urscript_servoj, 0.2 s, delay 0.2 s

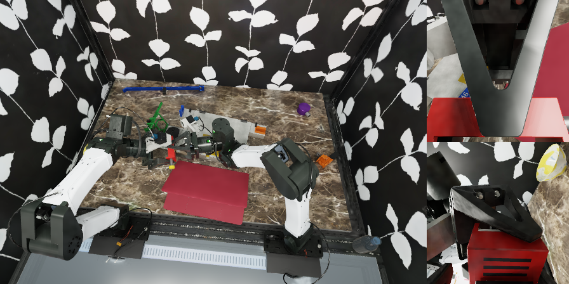R joints 46 112 60 50 -58 76, 231 140 208, -24 97 -1, 20 4 -98, 72. L joints -5 61 42 -36 50 60, 235 154 187, 31 -80 -52, -95 -24 -19, 78. Camera -175 -28 909, 54 4 -84, 9 -100 2
servoj([0.8060, 1.9532, 1.0465, 0.8666, -1.0182, 1.3197]) # right
rq_move(63) # right
servoj([-0.0870, 1.0569, 0.7309, -0.6208, 0.8674, 1.0528]) # left
rq_move(47) # left

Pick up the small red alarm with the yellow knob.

servoj([0.8086, 1.9717, 1.0550, 0.8653, -1.0130, 1.3226]) # right
rq_move(62) # right
servoj([-0.0870, 1.0569, 0.7306, -0.6208, 0.8655, 1.0528]) # left
rq_move(158) # left
